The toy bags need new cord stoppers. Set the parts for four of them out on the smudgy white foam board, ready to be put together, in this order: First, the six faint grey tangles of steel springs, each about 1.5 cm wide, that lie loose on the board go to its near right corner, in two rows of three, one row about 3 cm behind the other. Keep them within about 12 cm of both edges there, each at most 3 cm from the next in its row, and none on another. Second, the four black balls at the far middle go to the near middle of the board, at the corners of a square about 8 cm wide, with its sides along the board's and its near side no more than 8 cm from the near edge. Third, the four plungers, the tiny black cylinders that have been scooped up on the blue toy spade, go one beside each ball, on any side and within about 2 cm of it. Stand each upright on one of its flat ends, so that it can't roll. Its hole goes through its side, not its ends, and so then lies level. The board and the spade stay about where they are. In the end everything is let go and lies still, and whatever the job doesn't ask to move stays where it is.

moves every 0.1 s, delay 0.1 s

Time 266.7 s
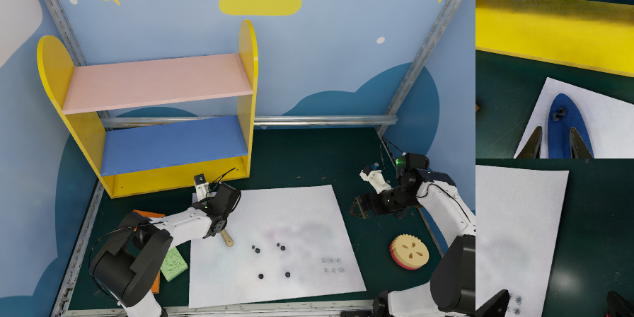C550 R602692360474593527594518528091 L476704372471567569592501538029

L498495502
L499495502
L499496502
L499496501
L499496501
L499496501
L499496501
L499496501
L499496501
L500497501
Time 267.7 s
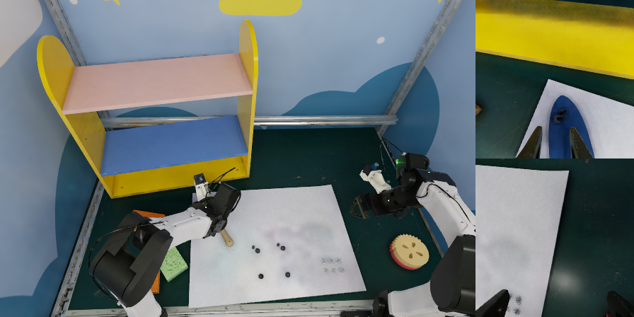C550 R602692360474593527594518528091 L475703372470566569592502539029

L500497501
L500497501
L501497501
L501497501
L501497501
L501497501
L501497501
L501498501
L501498501
L500502502501500499495
L500506503501500499495
L500509503500499499495
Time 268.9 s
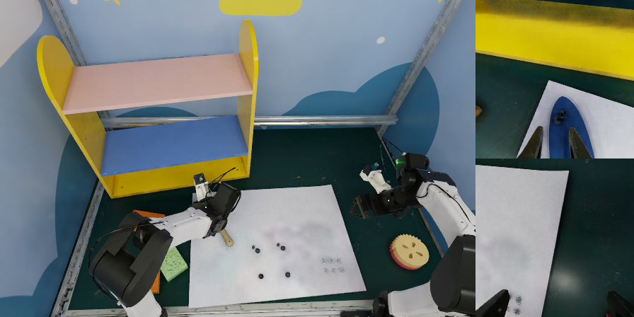C550 R602692360474593527594518528091 L475703373470565570592502539026

L499513502499499500495
L499516502499499500495
L498518501
L498518501
L498517501
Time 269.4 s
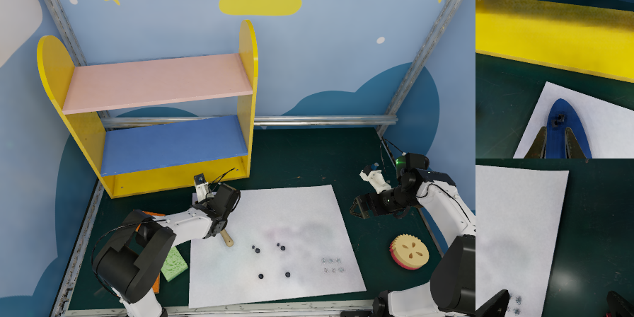C550 R602692360474593527594518528091 L475705374470564571592500539019

L499516501
L498515501
L498515501
L498515500
L498515500
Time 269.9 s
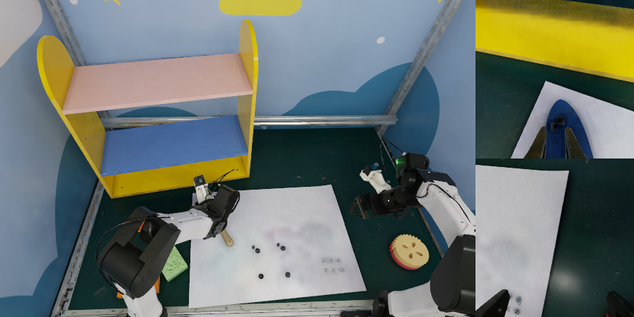C550 R602692360474593527594518528091 L475708375470564571592499540019

L498515499497499501500
L498514499497499501500
L498514499
L499511500
L499509500
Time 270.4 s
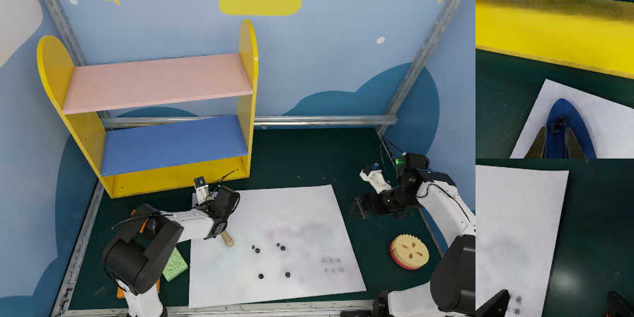C550 R602692360474593527594518528091 L475710375469564570592501540019

L499508500
L499508500
L499508500
L499508500
L499508500
L499508500
L499507499
L500505500
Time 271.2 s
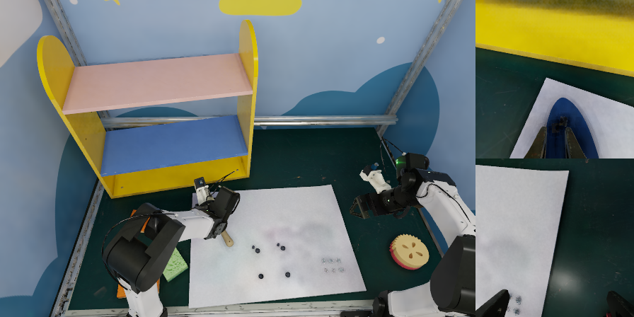C550 R602692360474593527594518528091 L475711375469565570592501540019

L500505500
L500505500
L500505500
L500505500
L500504500
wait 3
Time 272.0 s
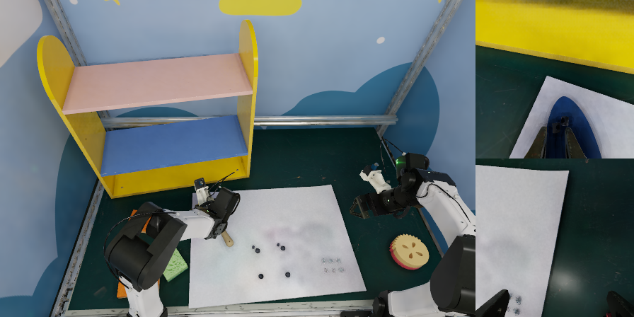C550 R602692360474593527594518528091 L474712375468565569591502540019

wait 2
L500500501
L500500502
L500500503
L500500503
L501500504
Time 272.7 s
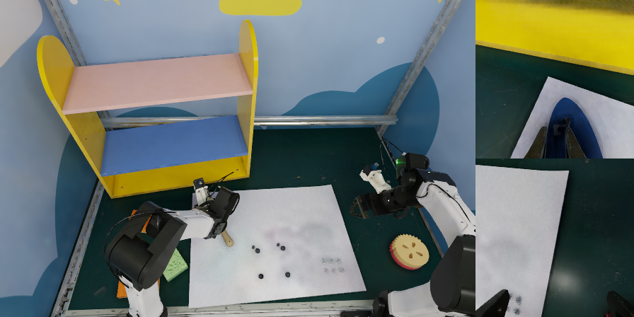C550 R602692360474593527594518528091 L474712375468565569591502541019

L502499503
L502499503
L503498502
L503498502
L503499502
L503499502
L503499502
L503499501
L503499501
L503499501
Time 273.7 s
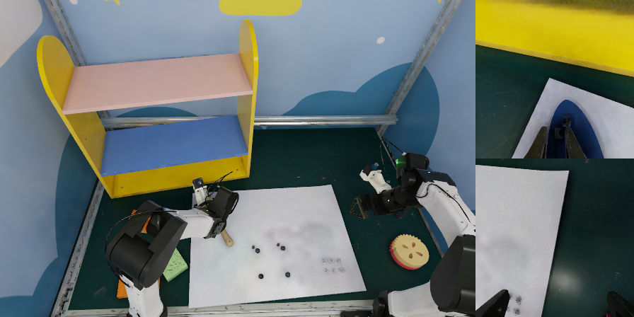C550 R602692360474593527594518528091 L473713375467565569591501542019

L503499501
L503499501
L503499501
L503499501
L502499501
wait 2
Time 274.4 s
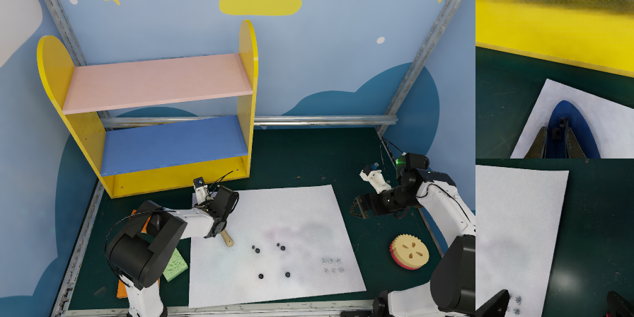C550 R602692360474593527594518528091 L474712376468565569591501541019

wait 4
L501500500500500500495
L501500500500500500495
L500500500500500500495
L500500499500500500495
L500501499500500500495
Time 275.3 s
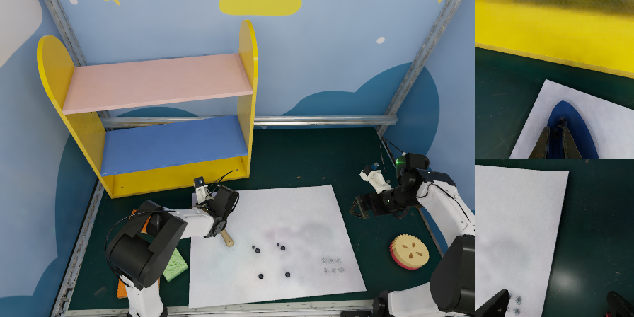C550 R602692360474593527594518528091 L474712376468565569591501541012

L500501499500500500495
L500501499500500500495
L500501499500500500495
L500501499500500500495
L500501499500500500495
L500501499500500500508
hold
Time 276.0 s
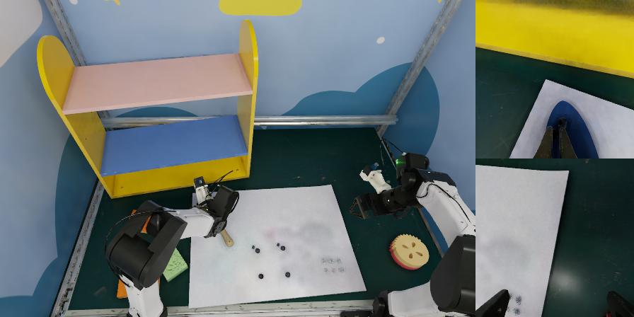C550 R602692360474593527594518528091 L474712376468565569591501541007

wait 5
L499501499
L499501499
hold
hold
hold
hold
L499492499
L499482499
L503470493496500499500
L509457489493500497500
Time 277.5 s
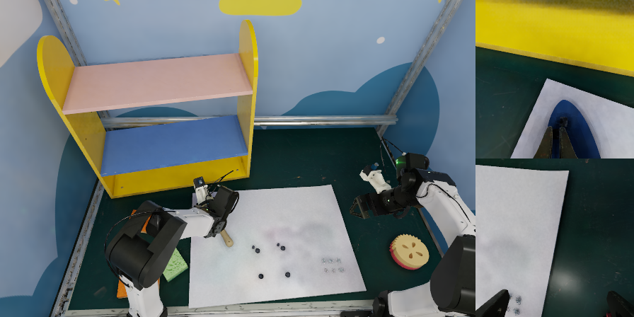C550 R602692360474593527594518528091 L474712375468566568591503541007

L520458478485500492500
L528471463476501489500
L530490447466501489500
L528501437461501489500
L527504434459500489500
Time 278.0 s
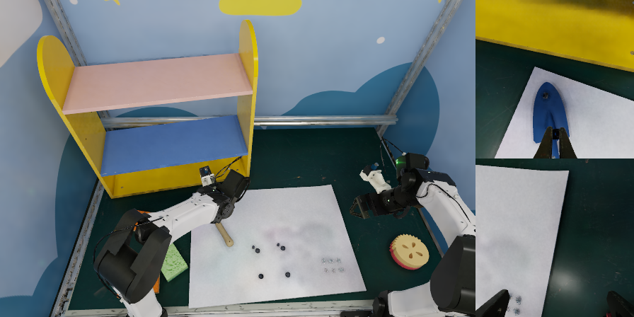C550 R602692360474593527594518528091 L484699370478581555592498539007

L527507432458500489500
L528508431457500489500
L529505431458500488500
L530501432458500488500
L532499433459500488500
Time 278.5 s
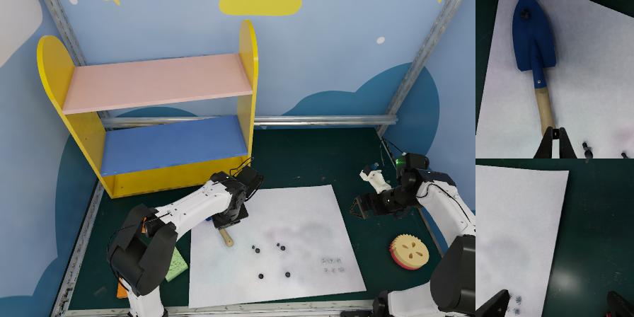C550 R602692360474593527594518528091 L498700351495599515593499537007

L533497433458500488500
L533496432458500488500
L533497434466500490500
L533498436474499493500
L527504448482499496500
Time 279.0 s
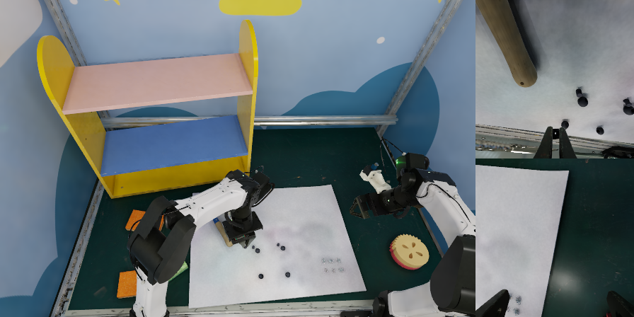C550 R602692360474593527594518528091 L512702332510597476594498535007

L518513460487497499500
L509518476490496501500
L506519486493496501500
L504515491494497501500
L503512491495498501500
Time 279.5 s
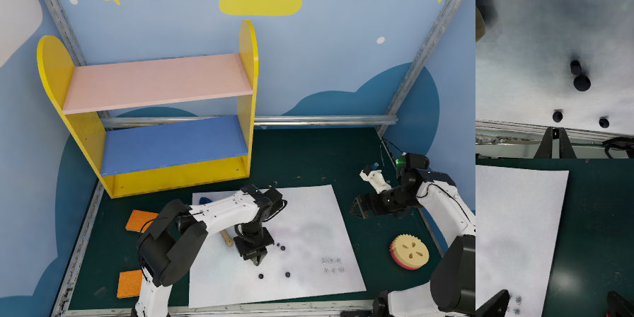C550 R602692360474593527594518528091 L519708323513594468594499535007

L501506490495498501500
L499503488494499502500
L498500488494499502500
L497500488494499502500
L497499488494499502500
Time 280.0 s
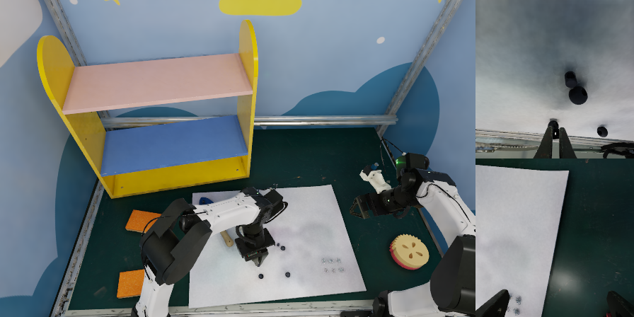C550 R602692360474593527594518528091 L520711324514594469594498535007

L497499488494499502500
L496499487494499502500
L496499487494499502500
L496499487493499502500
L496498487493499502500
L497498487494499502500
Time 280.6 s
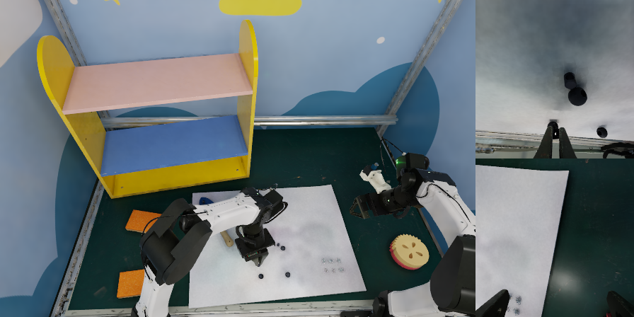C550 R602692360474593527594518528091 L520711324515594469593497536007

L496498488494499502500
L496498488494499502500
L496498488494499503500
L496498488494499503500
L496498488494499502500
L496498488494499502500
L496498488494499502500
L496498488494499502500
L496498488494499503500
L496498488494499503500
L496499490495500503500
L496499492496500502500
L496499493496500502500
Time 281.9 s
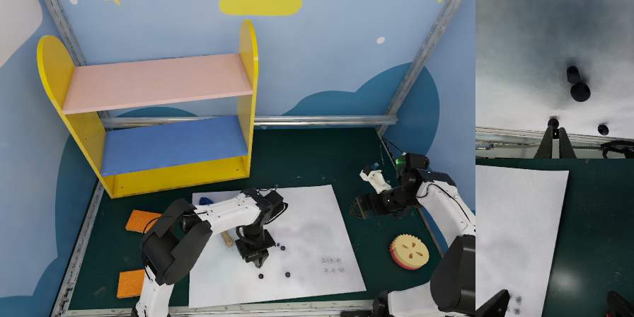C550 R602692360474593527594518528091 L520711322515593467593498536007

L496499493496500502500
L496499493497500502500
L496499494497500502500
L496500494497500502500
L496500494497500502500
L496500494497500502500
L496500494497500502500
L496500494497500502500
L496500494497500502500
L496500495497500502500
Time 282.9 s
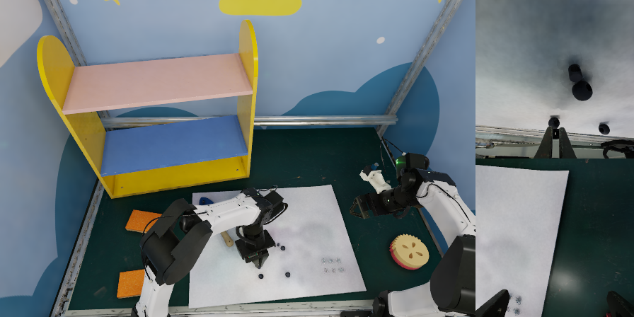C550 R602692360474593527594518528091 L520710322515593466593499536007

L497500496
L498500497
hold
hold
hold
L500503499
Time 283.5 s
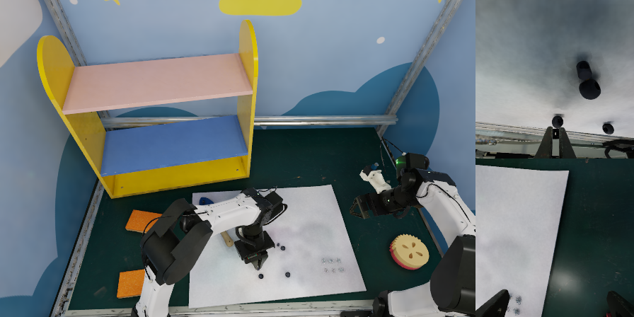C550 R602692360474593527594518528091 L519710321514592464593500536007

L501505500
L501507500
L502507500
L503507501
L505506503
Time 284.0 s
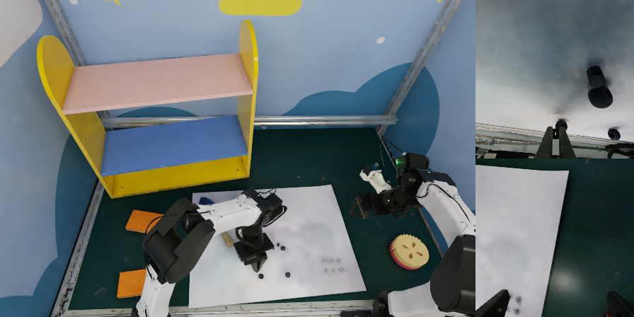C550 R602692360474593527594518528091 L519712320512592462593503536007

L506506504
L506506504
L506506503
L505505503
L505504503
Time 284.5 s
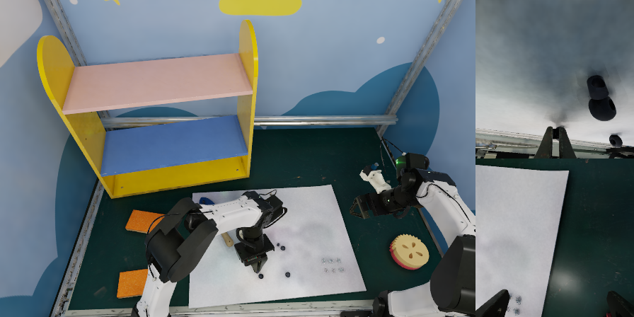C550 R602692360474593527594518528091 L519714320512592462593503536007

L505503504
L504502504
L504501503
L504501503
L504501503
L504501503
L504501503
L504501503
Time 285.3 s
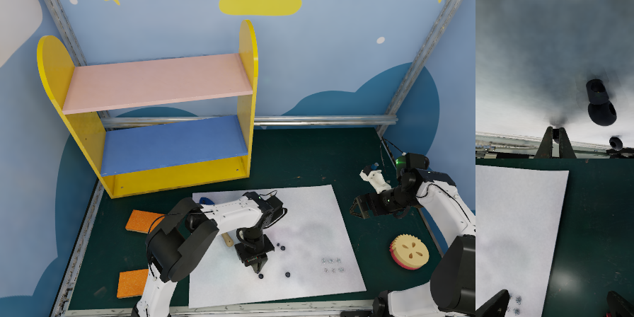C550 R602692360474593527594518528091 L519715320512592462593503536007

L503501503
L502501502
hold
hold
hold
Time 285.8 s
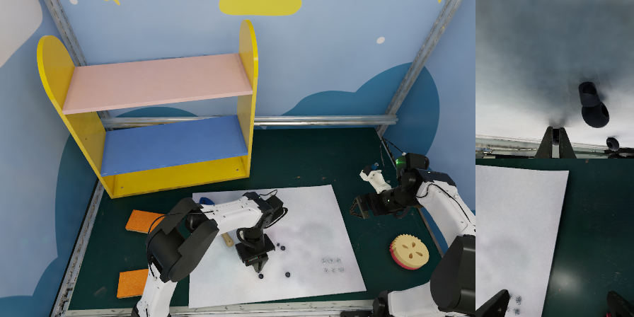C550 R602692360474593527594518528091 L520715321513592463593501536007

L501500501501500500523
L501500500501500500523
L500500500500500500513
hold
hold
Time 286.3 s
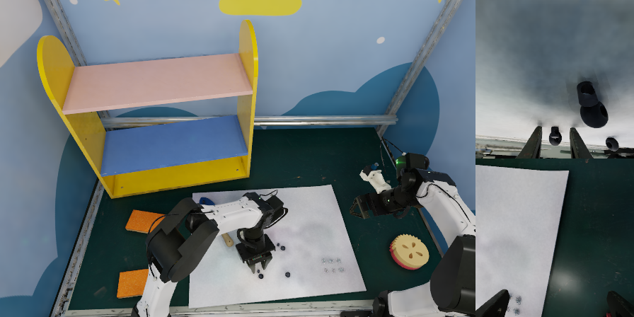C550 R602692360474593527594518528091 L520715320513592463593501536029

hold
L499489504
L498480506
L493465515508500503500
L489454522516501504500
L476454535527502508500
L466456545535503510500
L457467554539503513500
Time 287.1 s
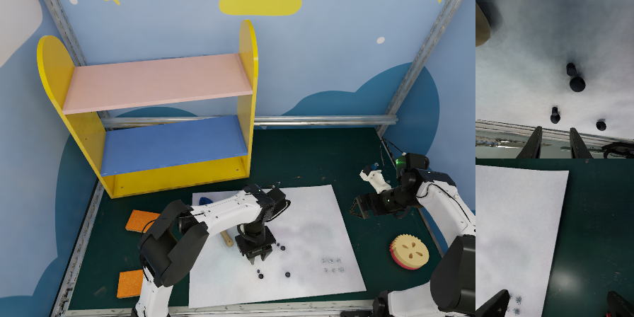C550 R602692360474593527594518528091 L518705325509596475594500535029

L453476560541502514500
L449484563542502515500
L451485565544503515500
L455482569546504514500
L458478572548504513500
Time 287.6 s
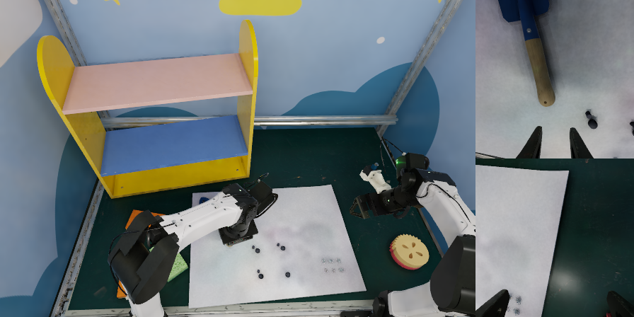C550 R602692360474593527594518528091 L501701341493598516595502532029

L459475574549504512500
L460471575550504512500
L462470575545503510500
L465467576540502508500
L473473568531501505500
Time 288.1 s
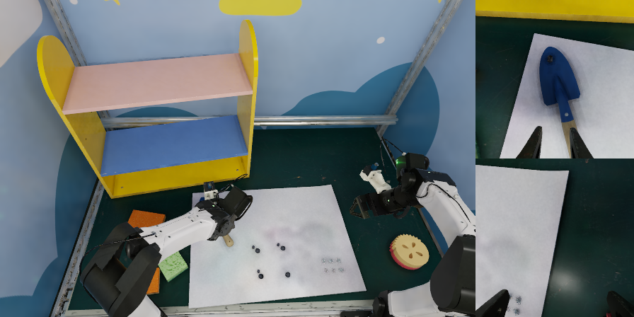C550 R602692360474593527594518528091 L483703359481581555596504527029

L479479558524501503500
L490488543518501502500
L495497531513501502500
L499498522511501501500
L499496519510500500500
